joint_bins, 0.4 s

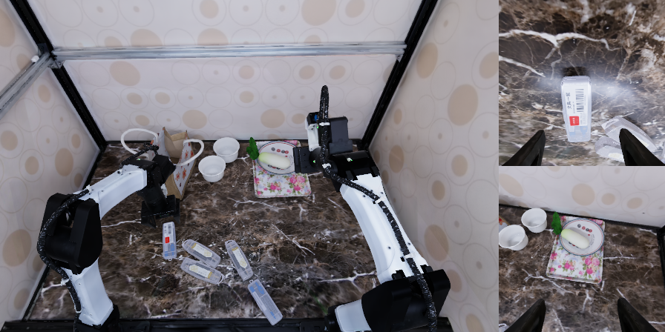R joints 10 81 86 -46 1 0, 393 -236 303, 74 12 -66, 17 -99 1, 71. L joints -17 109 81 -67 5 -27, 315 200 73, -9 -7 -99, 21 -98 5, 72. Camera -137 -69 882, 65 0 -76, -1 -100 0

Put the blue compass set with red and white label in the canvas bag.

128 128 128 128 128 128 194 128 127 128 128 128 128 195
